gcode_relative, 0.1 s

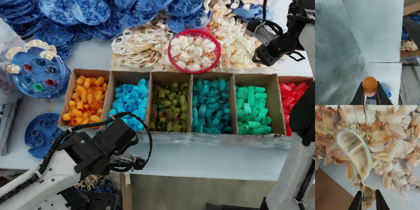R 519 -275 110, 23 26 -94, 72 -69 -2, 21. L 161 196 109, 24 19 -95, -96 21 -21, 16. Camera 60 1 777, 36 7 -93, 9 -99 -4

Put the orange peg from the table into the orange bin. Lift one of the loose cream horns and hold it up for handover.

T1 G91 G1 X-6.9 Y1.8 Z-11.2 A0.4 B1.5 C-0.1 S17.3
T2 G91 G1 X2.2 Y0.2 Z18.0 A-2.6 B1.7 C2.9 S13.2
